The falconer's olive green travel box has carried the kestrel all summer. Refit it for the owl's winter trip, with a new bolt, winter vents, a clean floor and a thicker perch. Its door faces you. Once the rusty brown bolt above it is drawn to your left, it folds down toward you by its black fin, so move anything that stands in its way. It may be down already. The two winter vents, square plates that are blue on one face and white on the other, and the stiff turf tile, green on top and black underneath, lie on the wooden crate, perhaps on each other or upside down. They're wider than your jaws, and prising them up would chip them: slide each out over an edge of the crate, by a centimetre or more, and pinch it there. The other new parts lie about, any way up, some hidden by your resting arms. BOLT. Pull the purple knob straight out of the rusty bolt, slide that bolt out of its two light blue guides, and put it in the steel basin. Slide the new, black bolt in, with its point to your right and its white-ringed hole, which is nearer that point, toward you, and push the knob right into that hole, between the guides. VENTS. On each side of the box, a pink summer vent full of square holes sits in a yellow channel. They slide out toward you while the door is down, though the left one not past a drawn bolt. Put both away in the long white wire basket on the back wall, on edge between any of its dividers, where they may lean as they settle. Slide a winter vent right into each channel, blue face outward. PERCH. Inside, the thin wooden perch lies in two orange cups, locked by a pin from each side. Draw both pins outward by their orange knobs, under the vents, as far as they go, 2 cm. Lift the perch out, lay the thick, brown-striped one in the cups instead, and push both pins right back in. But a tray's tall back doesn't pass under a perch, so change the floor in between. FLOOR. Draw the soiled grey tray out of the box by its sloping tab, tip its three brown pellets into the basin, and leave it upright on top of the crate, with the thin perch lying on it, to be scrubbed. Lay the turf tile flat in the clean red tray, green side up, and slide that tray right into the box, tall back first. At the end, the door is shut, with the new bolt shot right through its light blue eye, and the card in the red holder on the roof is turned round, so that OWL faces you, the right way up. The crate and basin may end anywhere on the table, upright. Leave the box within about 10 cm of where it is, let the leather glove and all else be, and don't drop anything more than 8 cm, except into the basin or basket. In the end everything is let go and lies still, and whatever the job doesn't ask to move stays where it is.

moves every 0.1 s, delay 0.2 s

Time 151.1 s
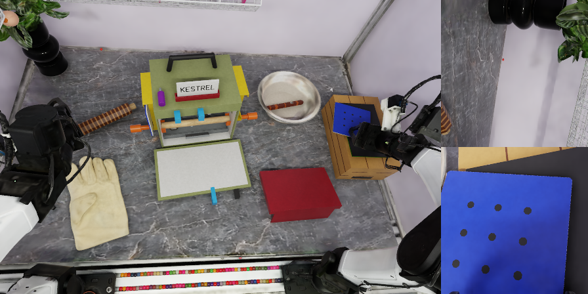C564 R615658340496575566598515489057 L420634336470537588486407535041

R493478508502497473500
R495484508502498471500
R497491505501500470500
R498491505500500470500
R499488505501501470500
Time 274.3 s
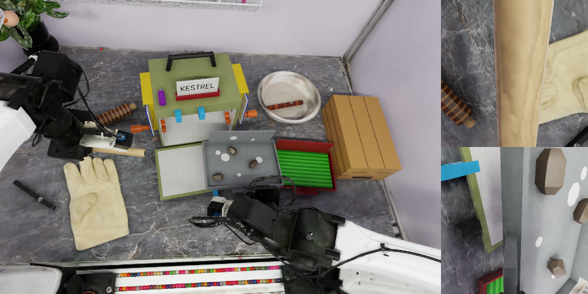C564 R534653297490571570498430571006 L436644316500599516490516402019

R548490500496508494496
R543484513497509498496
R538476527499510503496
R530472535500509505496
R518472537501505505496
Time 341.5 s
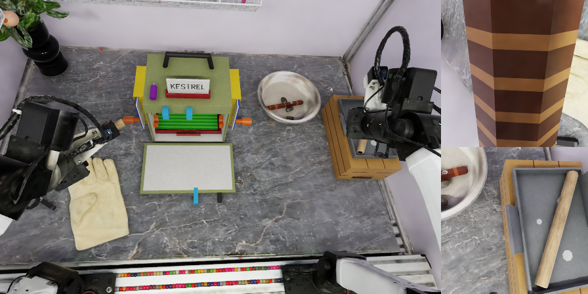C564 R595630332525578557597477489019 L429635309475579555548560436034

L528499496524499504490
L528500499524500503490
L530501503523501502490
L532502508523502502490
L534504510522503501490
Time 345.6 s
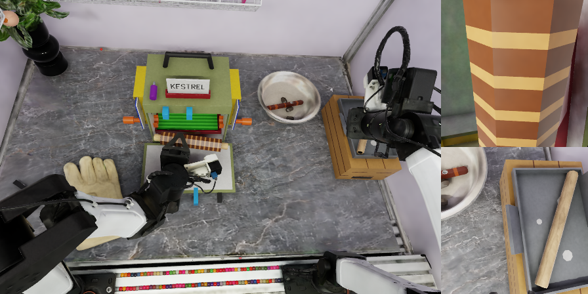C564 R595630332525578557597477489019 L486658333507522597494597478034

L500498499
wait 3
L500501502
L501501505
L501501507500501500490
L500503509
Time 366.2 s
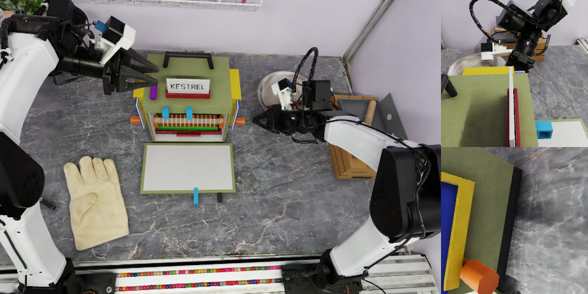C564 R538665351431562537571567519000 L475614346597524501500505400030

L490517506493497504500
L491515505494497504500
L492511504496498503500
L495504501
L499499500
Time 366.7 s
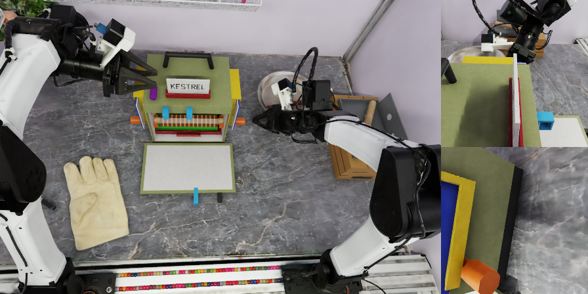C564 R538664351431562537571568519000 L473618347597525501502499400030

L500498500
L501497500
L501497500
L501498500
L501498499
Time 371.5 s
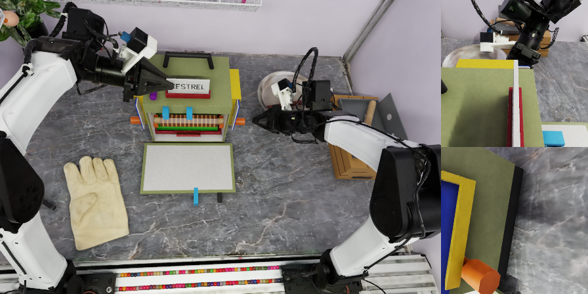C564 R538664351431562537571568519000 L483621347596527503503500400007

hold
hold
hold
L500499500501500500507
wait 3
L500497499499500500508
L500494498
L500493498
L500491498
L500490499
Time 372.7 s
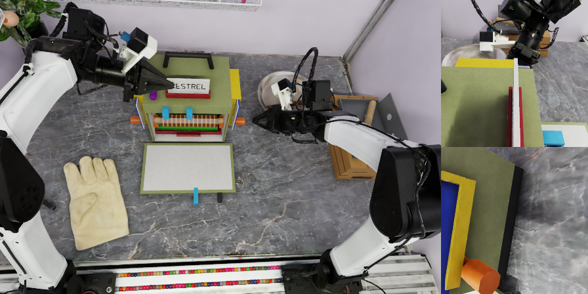C564 R538664351431562537571568519000 L483621347596527503503500400004

L500489499
L500489500
L500491500499500500500
L500492500
L500496499
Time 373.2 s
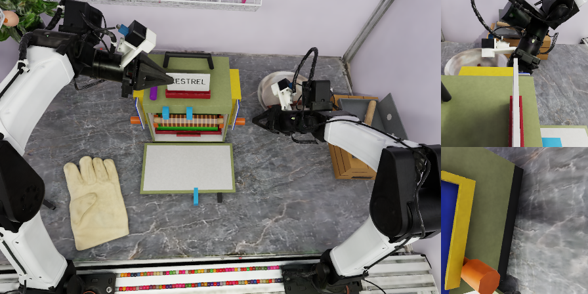C564 R538665351431562537571568519000 L483617347596527503503501400004

hold
L500502499
L500502499
hold
hold
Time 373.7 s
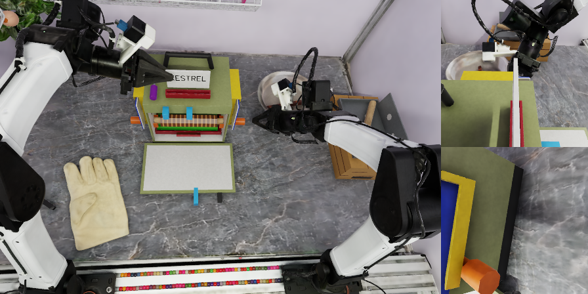C564 R538665351431562537571568519000 L483615347596527503503502400004

hold
hold
hold
hold
R504488499501507504500 L501489501502496504490
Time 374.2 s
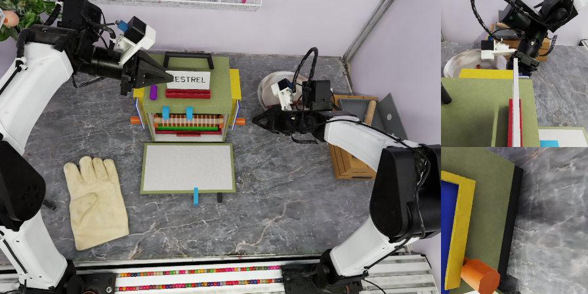C564 R538665351431562537571568519000 L483616347596527503503500400004

R507477499502514508500 L501478503504492508497
R512465499504519512500 L503470502510488511498
R516448505508523513500 L505463500515485513498
R520443508511525514500 L506463495519483514498
R522448506510525514500 L507467494520483514498
R525456502509525514500 L507477496518482515498
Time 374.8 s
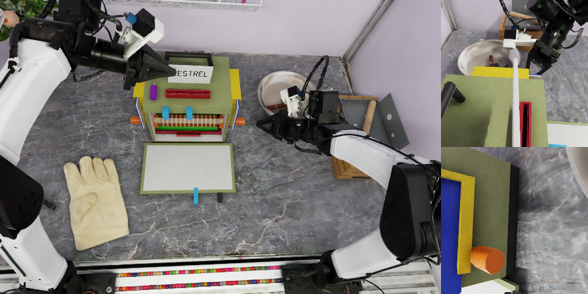C564 R540662346431559543567574506000 L484612349592536511510504401004

R527459501508525514500 L507484500518481516498
R529459499508525514500 L507489501518479516498
R530458498509525514500 L507489500519479516498
R531459497509525514500 L507487500520479515498
R532462495508525513500 L506485501522478514498
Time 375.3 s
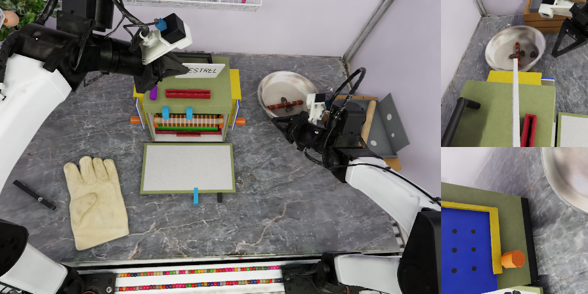C564 R549651343440545566553584490000 L491605343578551535523528407004

R533464494507526513500 L506488501522478514498
R534465493507526513500 L506489502523477514498
R534466492507525513500 L506489503523477513498
R534468491507525513500 L505488504523477512498
R532466491507524513500 L504488505524477512498
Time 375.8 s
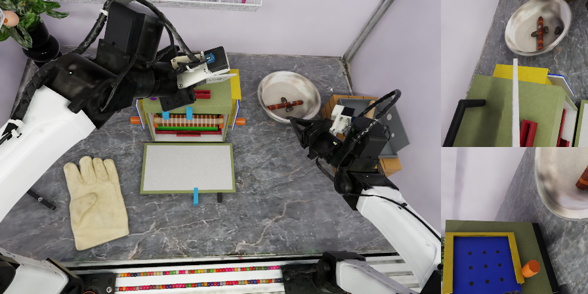C564 R557643339453536580537591481000 L499607339560559554527548417004

R530465491508524512500 L504487505525477512498
R523472495507518509500 L505490505525477512498
R517483498504512505500 L505495506524477512498
R512492500502508503500 L506502508523476512498
R509493500502506501500 L506507509522476513498
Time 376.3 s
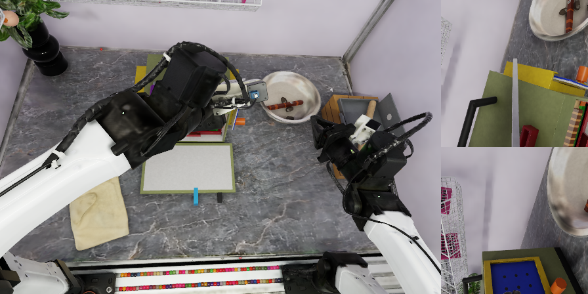C564 R567633336470525592517596480000 L508609334535554577527573437004

R507493500502505501500 L506506508522477512498
R506492500502504500500 L504503508522478511498
R505492500502503500500 L501500508521479510498
R503493500502502500500 L499499507520480509498
R502494500 L498498507518482507498
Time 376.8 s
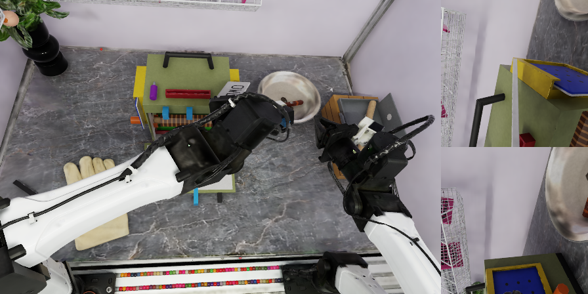C564 R569633336474525593515596478000 L516616334510541591519589458004

R501495500 L499497506518483506498
R500496500 L498496506516484505498
R500497501 L498496505515485504498
R500498501 L498496504514487504498
R500498501 L498494504513487504498
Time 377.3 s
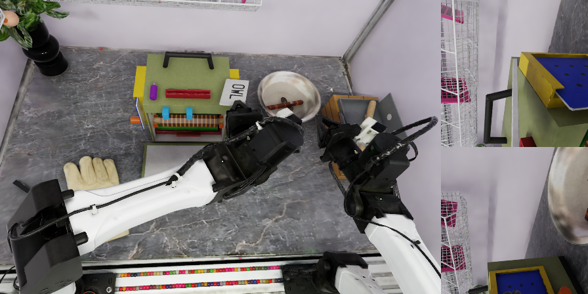C564 R569632336476524594514597479000 L519621336492526596510596475004

R499498501 L497495504513488503498
R499498501 L496498504512488503498
R499498501 L496500504511489502498
R499498501 L497503503509490502498
R499498501 L494504503508491501498
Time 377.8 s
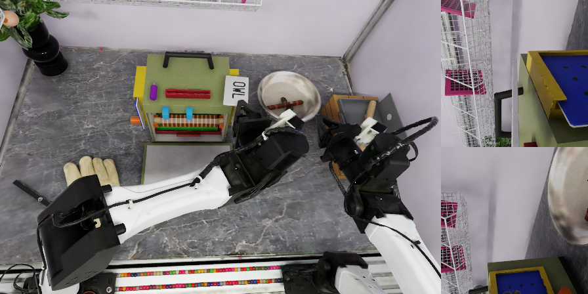C564 R569632336476524594514597479000 L521623338481514597502599486004

L491505503507491501498
L488505502507492500498
L488505503506492499498
L487505502506493498498
L487505502505494498498
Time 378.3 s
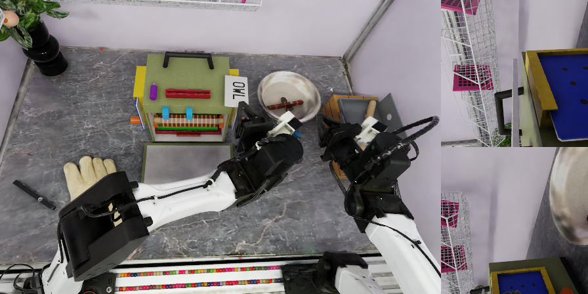C564 R569631336476523594514597480000 L522626339476506597496600493004

L487504501504495497498
L486504501503495497498
L486505501502495496498
L485507501502495496498
L485509501502496497498
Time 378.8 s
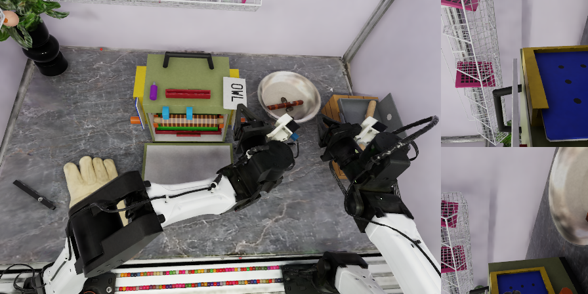C564 R569631336476524594514597479000 L522628339474502597494600496004

L484510501502496497498
L486508502501496497498
L488505502501496497498
L490503502501496497498
L490503501501497497498
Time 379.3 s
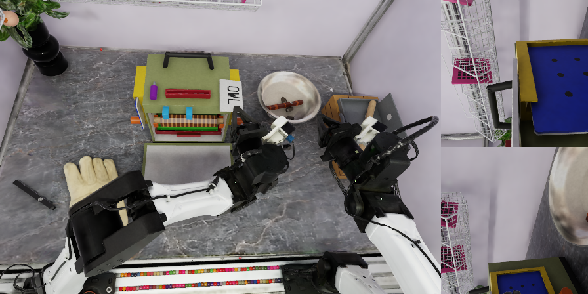C564 R569631336476524594514597479000 L520630339473502596494600497004

L490503501501497497498
L490503501501497497498
L491502501501497497498
L492502501501497498498
L493501501
L495501500
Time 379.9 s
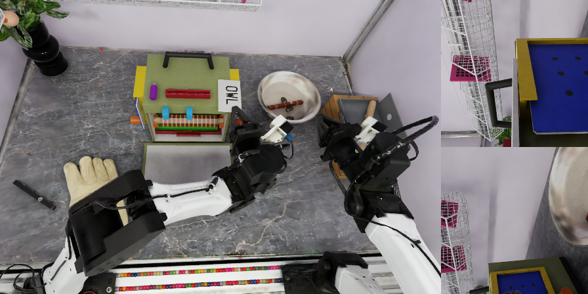C564 R569631336476524594514597479000 L519630339473501596497600498004

L498501500
hold
hold
hold
hold
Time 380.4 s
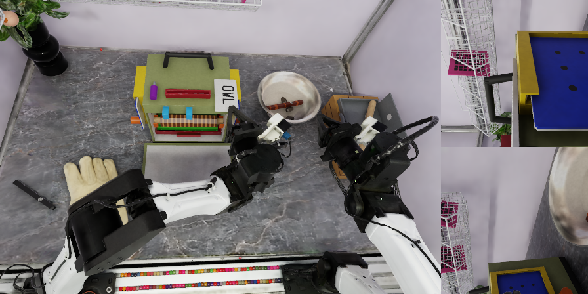C564 R569631336476524594514597479000 L517631340470501595499600499004

L501501500499500501540
L501501500499500501540
L502500500500501500529
L503499500
L503498500
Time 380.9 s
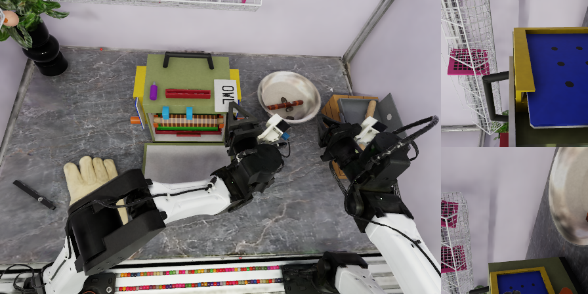C564 R569631336476524594514597479000 L516631339469501595496600497041

L502498500
L502498500
L502498500
L502499500
L502499500
L503499492
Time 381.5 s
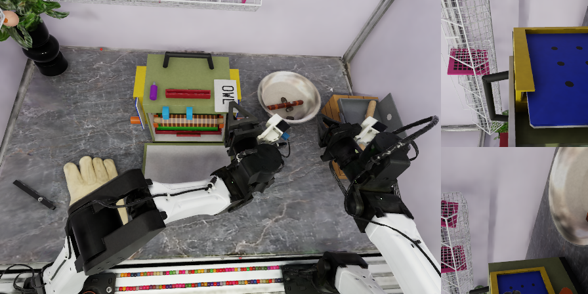C564 R569631336476524594514597479000 L516631339469501595496600497044

L503500484
L502500477
L502498471
L494497465500499497488
L484497462500497494488
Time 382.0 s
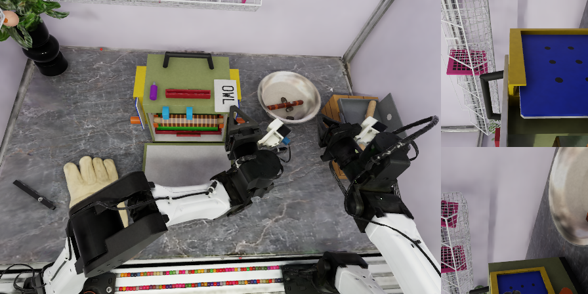C564 R569631336476524594514597479000 L517632337471501596498600498044

L468498472500494488493
L458495483501491482500
L454497492501490479500
R486496504503502500540 L450503494500489480500
R472492508506504499540 L447511493499489482500
